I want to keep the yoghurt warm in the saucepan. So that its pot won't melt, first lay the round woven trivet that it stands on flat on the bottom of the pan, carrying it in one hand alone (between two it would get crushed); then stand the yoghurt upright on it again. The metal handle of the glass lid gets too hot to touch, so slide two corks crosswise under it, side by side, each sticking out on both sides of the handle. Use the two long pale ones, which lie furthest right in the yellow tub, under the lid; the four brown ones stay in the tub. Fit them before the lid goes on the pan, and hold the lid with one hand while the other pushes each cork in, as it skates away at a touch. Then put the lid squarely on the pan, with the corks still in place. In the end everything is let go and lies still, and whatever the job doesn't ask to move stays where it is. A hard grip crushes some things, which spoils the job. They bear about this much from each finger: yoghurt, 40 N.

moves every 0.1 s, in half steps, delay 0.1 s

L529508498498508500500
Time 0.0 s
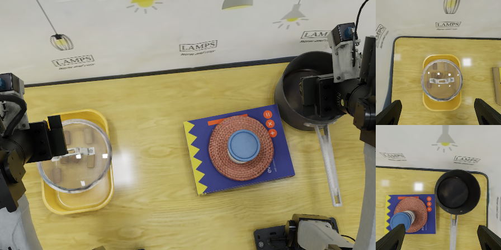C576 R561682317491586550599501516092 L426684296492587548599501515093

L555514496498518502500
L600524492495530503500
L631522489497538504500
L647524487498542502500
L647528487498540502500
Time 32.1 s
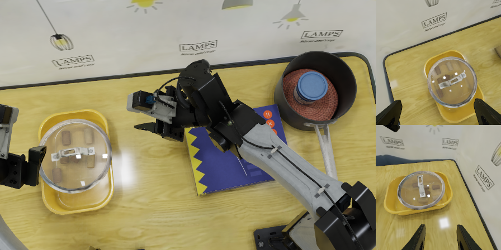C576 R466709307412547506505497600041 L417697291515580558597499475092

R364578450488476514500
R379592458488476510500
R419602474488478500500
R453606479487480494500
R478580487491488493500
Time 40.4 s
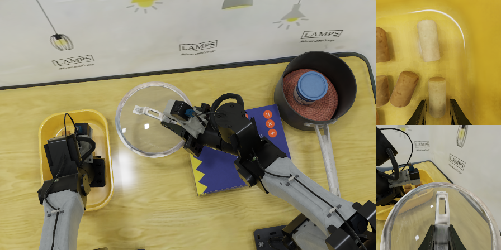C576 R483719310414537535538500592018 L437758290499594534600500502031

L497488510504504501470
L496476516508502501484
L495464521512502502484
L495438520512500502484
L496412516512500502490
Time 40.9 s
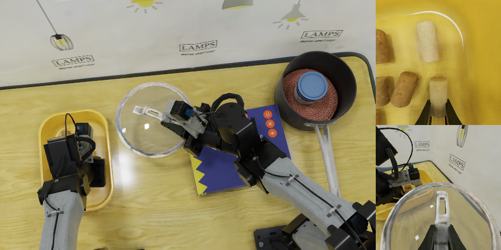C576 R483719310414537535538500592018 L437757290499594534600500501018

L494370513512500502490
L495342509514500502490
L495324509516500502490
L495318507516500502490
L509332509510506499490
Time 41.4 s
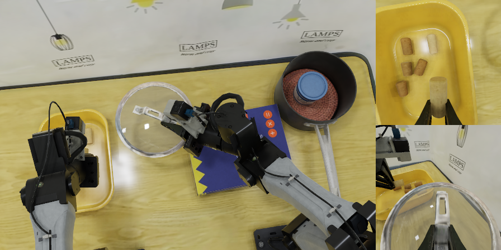C576 R483719310414537535538500592018 L437733288500594534600500501018

L522344513507510497490
L561382525505526491490
L598414536502538486490
L625452542501548482490
L635468548501550480490
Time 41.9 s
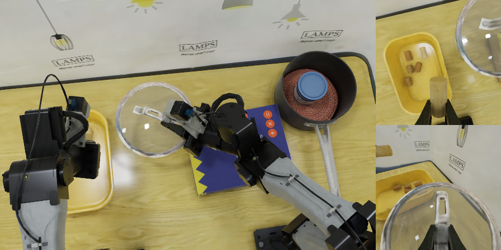C576 R483719310414537535538500592018 L447709291507594533599497485018

L618504537497540481490
L597528528494530485490
L566538522496514489490
L544548517495504491490
L525532508495498493490
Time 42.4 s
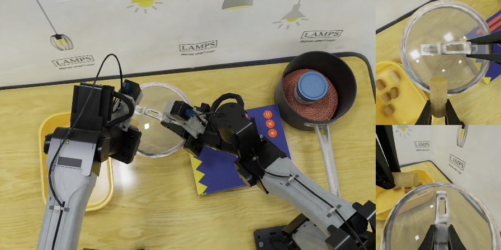C576 R483719310414537535538500592018 L467714300522594527592490461018

L514514498495498495490
L510500497
L510498497
L510498497
L510498497
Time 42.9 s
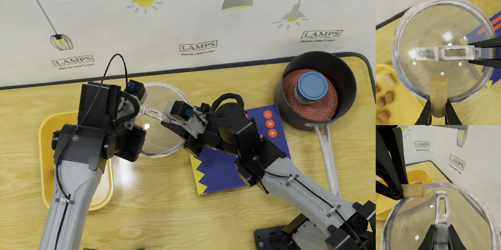C576 R483719310414537535538500592018 L468716300522594526592489462018

L506498499
L504498499
hold
hold
hold
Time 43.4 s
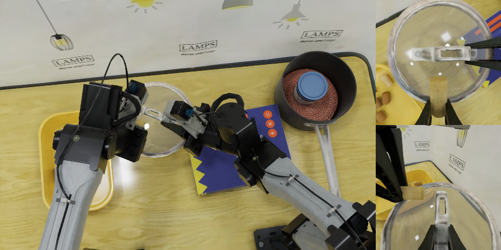C576 R483719310414537535538500592018 L469716300524594525592487462018

hold
L504512503
L507526505500498498490
L510538503
L508542501497498495490
L506528499
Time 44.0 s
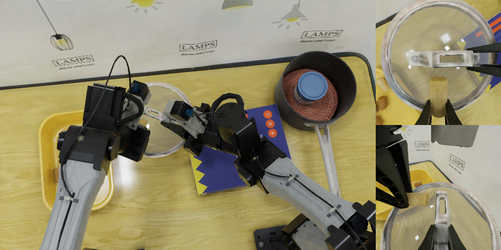C576 R483719310414537535538500592018 L470720301525593527592486463018

L502516498
L500506498
L498506498
L498506500
L498506500
L498506498
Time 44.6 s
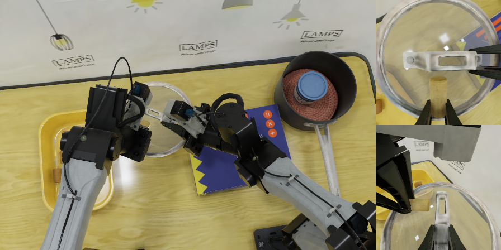C576 R483719310414537536538500592018 L471722301526593526592485463018

L498506498
L498504498
L496504497
L496504497
L498504498
L498502498
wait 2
L504498513502502500490
L512496528504504499490
L513494538502504498490
R496498497 L514490542
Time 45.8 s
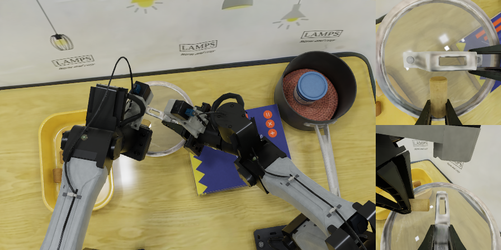C576 R484720311416538538541499591018 L472722303528593526591483462018

R493498491498494502490 L512492540500502500490
R492498489497492504490 L511494538
R492496489497492504490 L508494529
R492496489497492504490 L505494521
R492496489497492504490 L504492517
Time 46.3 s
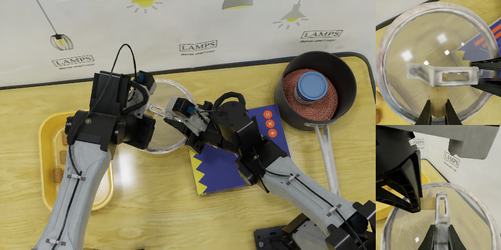C576 R485720312416538539542499591018 L473723307529593524591482462018

R492496489497492504490 L504492517
R492496489499492504490 L504492517
R492496489500492502490 L504494515
R490498486500492502490 L502494512
R490498484498492502490 L503496510
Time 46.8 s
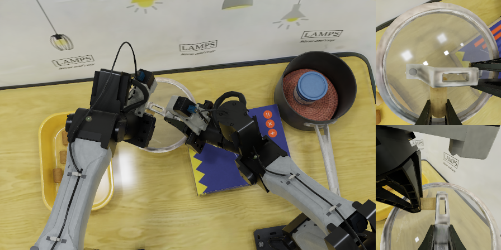C576 R485720312416538539542500591018 L473722307529593524591482462018

R492498487500492502490 L503496510
L501496508
R506500511502508498490 L501498504
R506500511502508498490 L501498504
R506500511502506498490
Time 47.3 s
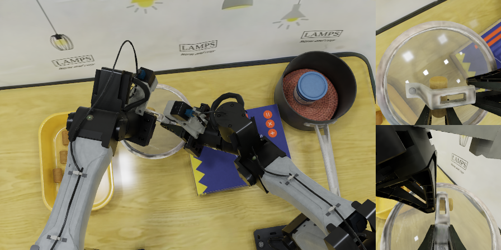C576 R483719309413537533536502593018 L474722308528593525591483462018

R506500511502506498490
R505500509
R505500509
R505500509
R505500509
R505500507
R505500507 L500498500500500500514
R505500507 L500498500500500500514
R503500507 L495478493504498499511
R503500505 L486460486506498499500
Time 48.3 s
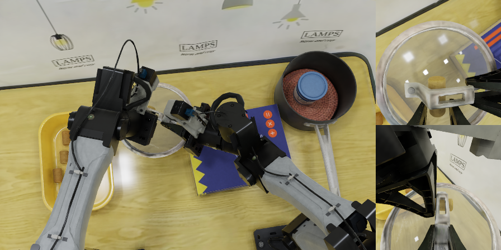C576 R483719310413537534537501593018 L474722309528593525591483461030

R503500505 L472466459502494500500
R503502505 L457472433500492502500
R503506505 L412484439501472504500
R503510505 L372502449499452510500
R503510505 L343514465498436514500
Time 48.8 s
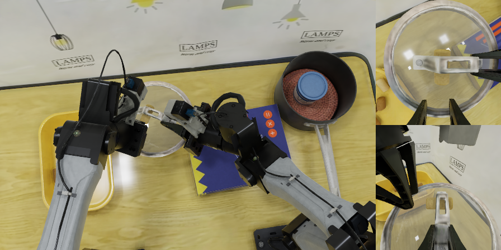C576 R483718310413535535537500593018 L466718302525593527594484469030

R503510505 L337520468498430514500
R503510505 L364556476494440511500
R503508505 L395588487493452509500
R503508505 L441618491491472505500
R501506504 L467632493490484503500
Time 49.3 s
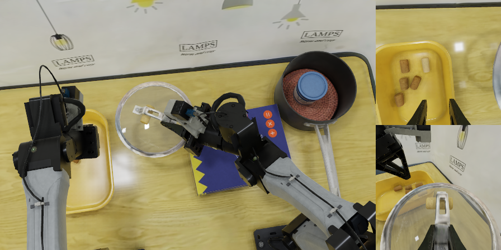C576 R483718310413536535537500593018 L438731302505594533599492508030

R501504504 L484606496492490501500
R500504502 L486572500496492499500
R500504502 L488534498498492500500
R500504502 L491516491498494500500
L492508485498494500500
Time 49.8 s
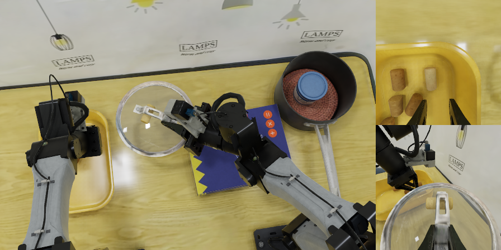C576 R483719310414536535538500592018 L437745304504595532599493510030

L492506485
L492506485
L492504485
L494500489
L495496495
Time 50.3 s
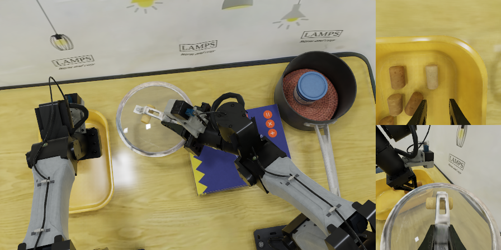C576 R483719310414537535538500592018 L436747303504595530599493512030

L498494498
L498494498
L500496500
hold
hold
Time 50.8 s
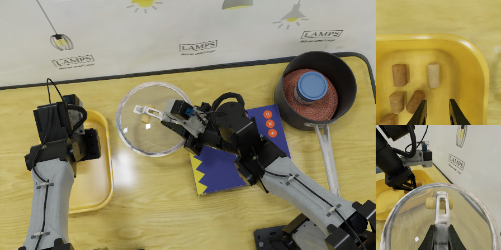C576 R483719310414537535538500592018 L436746303503595531599493512030

hold
L496508516498498500500
L493516531
L495542523492496499500
L498558512488496498500
L499556508490498499500
L501554506492498499500
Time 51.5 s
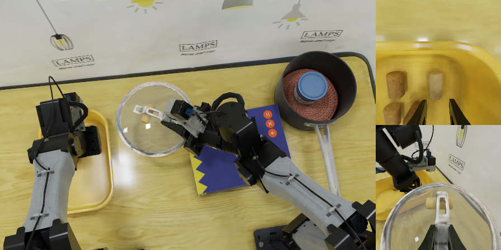C576 R483719310414537535538500592018 L435753306503596529599493515030

L504540501494500499500
L505526497494500499500
L505516497
L504514499
L504514499
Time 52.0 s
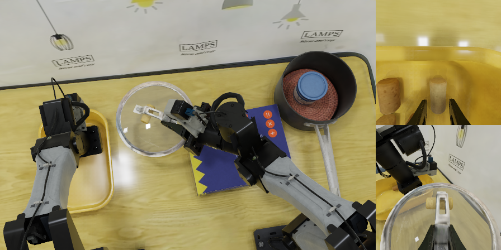C576 R483719310414537535538500592018 L434756306503596528598493516030

L506514499
L504512499
L502506498
hold
hold
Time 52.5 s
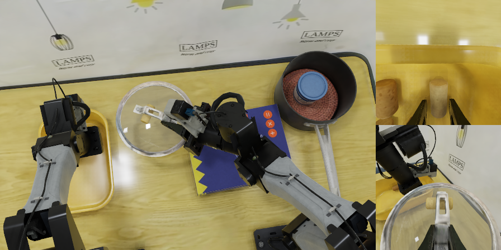C576 R483719310414537535538500592018 L434758306503596526598493516030

hold
L502500502500502500471
L499498504500500500471
L499486510504500501484
L498474516506500501484
L498440516508500501484
L498408516510502501490
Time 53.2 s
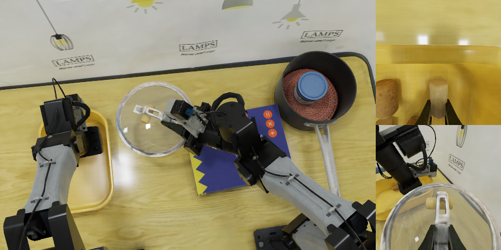C576 R483719310414537535538500592018 L435758305503597525598493517018

L495358518516502502490
L496324516518502503490
L498308512520502505490
L501308508520504505490
L525324496516514500490
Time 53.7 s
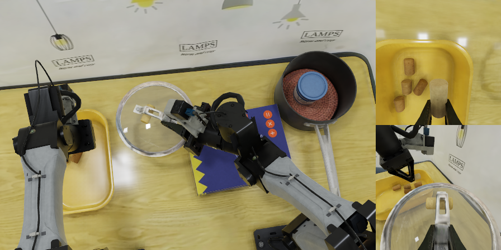C576 R483719310414537535538500592018 L435729303503597524598493517018

L550338487514526498490
L590380479513544494490
L619414475514558490490
L637458459506566487490
L643484450500568484490
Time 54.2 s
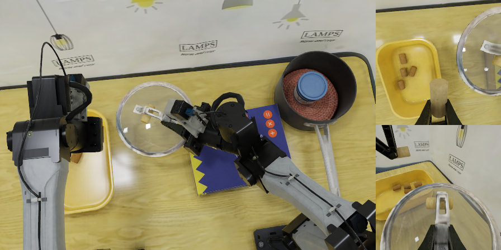C576 R483719310414537535538500592018 L449710299510597524599491496018

L628508466500558486490
L610528480496548487490
L575540499497530490490
L551546511499516494490
L528534504497508495490
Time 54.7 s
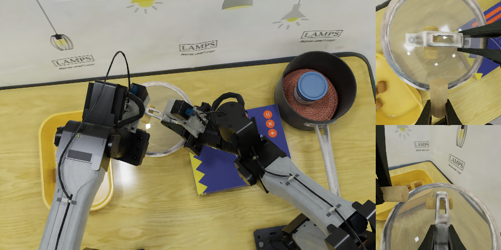C576 R483719310414537535538500592018 L471716296522596518592485465018

L517514496497506495490
L511500496
L510496497
L510496497
L510496497
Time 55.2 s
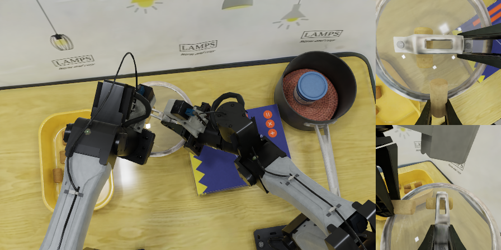C576 R483719310414537535538500592018 L472718296523596516592484464018

L508496497
L506496499
L504496499
hold
hold
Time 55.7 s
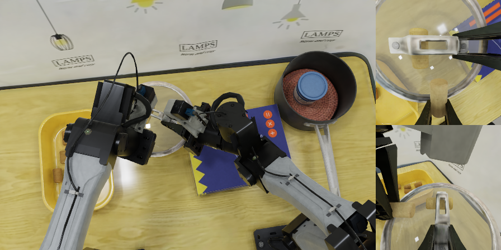C576 R483719310414537535538500592018 L473718296525596515591482464018

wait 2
L501506504500502502490
L505514509
L506522511497502504490
L504530511493502505490
L499524506493500505490
L495516503495498505490
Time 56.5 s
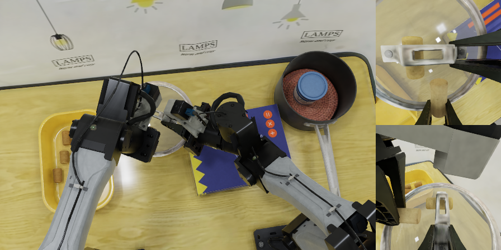C576 R483719310414537535538500592018 L475721297525596513591482462018

L496508501
L496508501
L494508501
L494508501
L494506501
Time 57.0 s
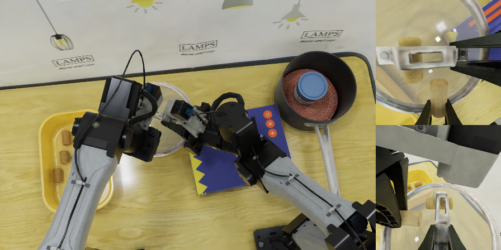C576 R483719310414537535538500592018 L475721297524596513591482462018

L496506501
L496504499
L498504500
hold
hold
hold
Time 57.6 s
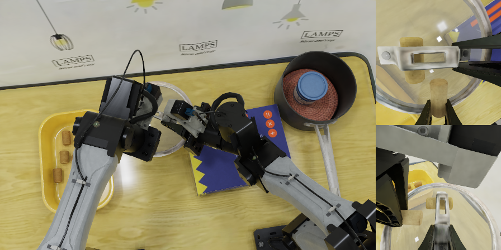C576 R483719310414537535538500592018 L475722298524596513591483462018

L504500515495498495490
L508498527489496490490
R500496498 L515492537491498491490
R498490498 L519484537495498491490
R495488493501496504490 L513482524499498494490
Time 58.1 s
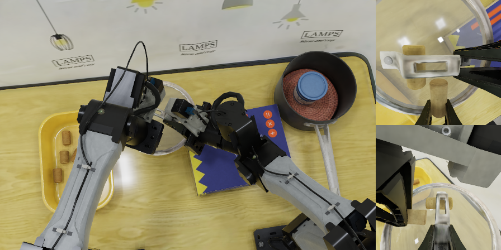C576 R484721311416539537540500592018 L476723301524597509591480463018

R495488491501496504490 L508484513499498494490
R495490491 L503486507501500494490
R497490493 L503486507
R497492493 L505488505
R497492493 L505488505
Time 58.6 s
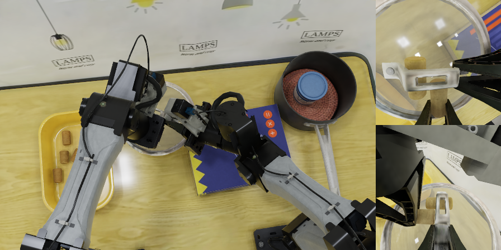C576 R484720311415538536539500592018 L477722303525596509591480464018

R499494496 L504490503
L502494502
hold
hold
hold
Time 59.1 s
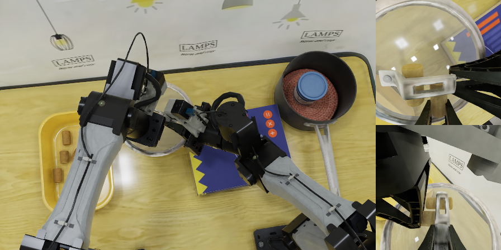C576 R483719310414536535538500592018 L478721303527596509591478464018

hold
hold
L500498500500500500514
L500498500500500500511
L495480493502500500508
R502506502 L490460486508500501500
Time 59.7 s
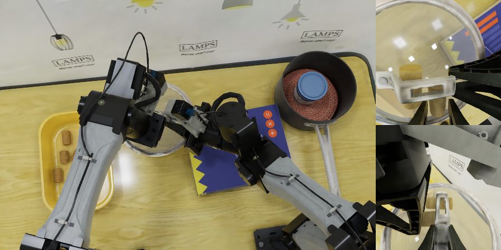C576 R483718310414536535538500593018 L478721303528596507590476464028

R502508502 L483472479520502499500
R501510504 L478488473533502497500
R503510505 L475496462537502495500
R503510505 L475500462535502495500
R501510504 L480518483520502499490
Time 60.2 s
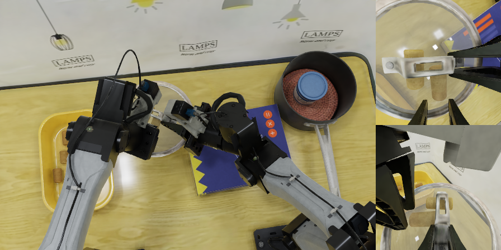C576 R483718310413535535537500593018 L475719299531593521589480460028

R501510504 L484534502506502501490
R501508504 L497520524502502500494
R501508504 L509502538502500500500
R502506502 L515490539
L519488539
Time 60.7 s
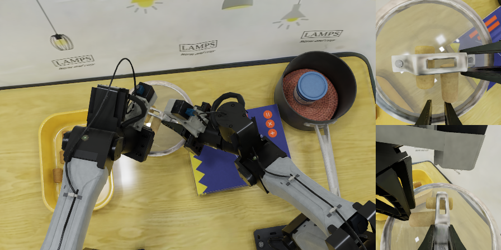C576 R483719311414537536539500592018 L473722302531592526589481459018

L512490526
L510490516
L509490507
L507490505
L507492505
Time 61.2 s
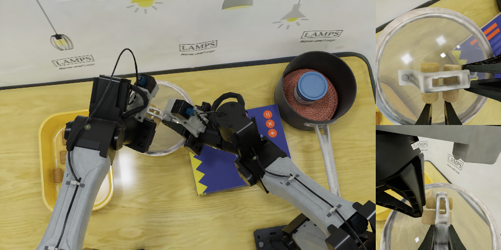C576 R483719311414537537539500592018 L474722305531591526589482459018

L507492505
L506492503
L504492503
L502494502
L500494502
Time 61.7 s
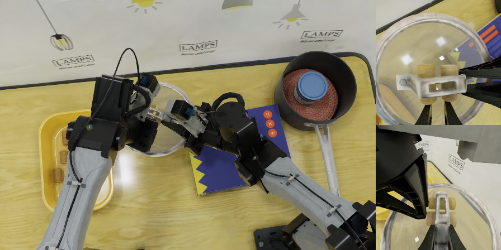C576 R483719310414537535538500593018 L475721306531591527589482459018

L498496500
L498496500
L498496500
hold
hold
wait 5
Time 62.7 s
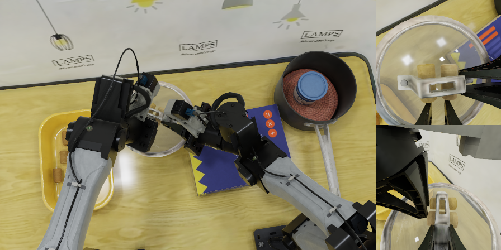C576 R483719310414536535538500593018 L475721306531591528590482459018

hold
L494482489
L487462476502500500500
L481448463
L480442459506502499500
R531496507500508500490 L475452462527510492523
R559490513502516498490 L473462464549518485523
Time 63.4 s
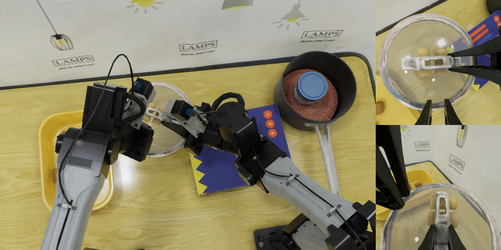C576 R483719310414537535538500593018 L473712301531589532590483459023

R597482516504526499490 L477470462566528479512
R616470521506532499490 L487476462570536476500
R626470524508536499490 L501480476559538480500
R628476525508534499490 L512484484545538482500
R634488525507536497490 L518498488522530487500
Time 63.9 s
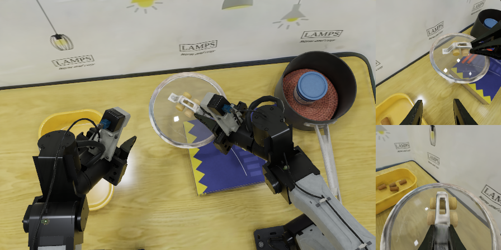C576 R504715314423536553557499582018 L466699297545558568583499445040

R636496522503536496490 L518516488505522491500
R635498520502534498490 L516522490497514493500
R633500519502532498490 L509524493495510495500
R632496523502530498490 L505524495494506497500
R629490527502528498490 L503524496494504497500
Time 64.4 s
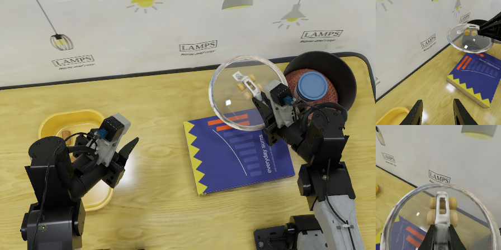C576 R537713322447536576581498558018 L468698296554550568578501437040

R629486529504526499490 L502520498494504497500
R629480531506526499490 L500512500
R617478529508524497490 L500508500
R605480527510522497490 L500506500
R567504514506512499490
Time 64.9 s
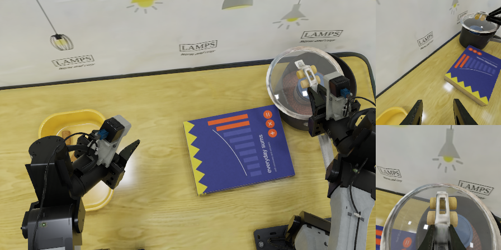C576 R569715328473536589595497530018 L468700296556551566577499436040

R538530500502506502490
R509526495
R495528491495494503490
R491518493495492503490
R493510495498492502490
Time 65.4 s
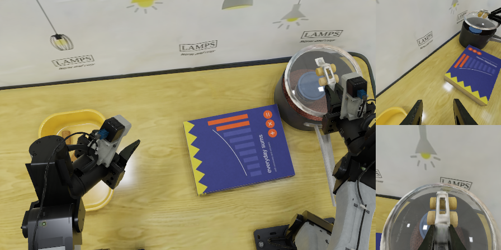C576 R575717329478535591597496524018 L468700296556551565576499436040

R493510495498494502490
R492510497497494504490
R492510497497494504490
R494508497
R496504497
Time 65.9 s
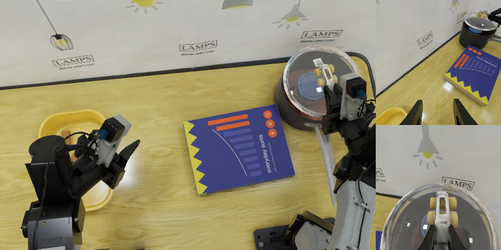C576 R574718329476535590596497527018 L468700296556551565577499436040

hold
hold
hold
hold
R504514499
R507524497
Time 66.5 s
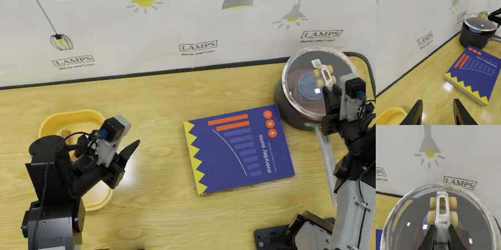C576 R574718328475535590596498528018 L468700296556551565577499436040

R504530499
R502526500
R500512500
hold
hold
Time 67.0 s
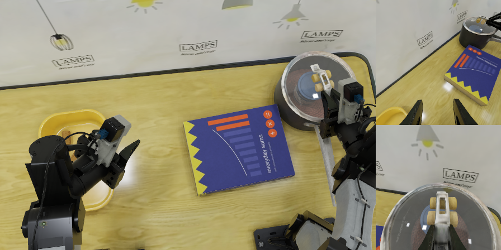C576 R575724328475536590596499527018 L468700296556551565577499436040

hold
hold
hold
R500504502
R500510502
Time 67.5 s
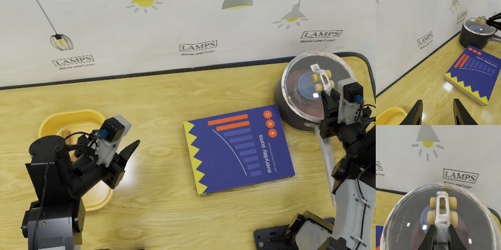C576 R575723328475535590596498528018 L468700296556551565577499436040

R500512500500502500519
R500512500498502500519
R498514498496502501515
R501520496493502503500
R505480491498504500500
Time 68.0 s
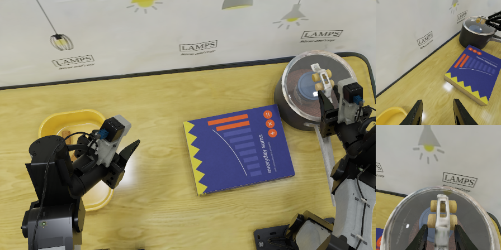C576 R575722329474533591596495528035 L468700296556551565577499436040

R511440483503504494500
R516408472505504493500
R521390469509504491500
R515430466500502498500
R509468467492500503500
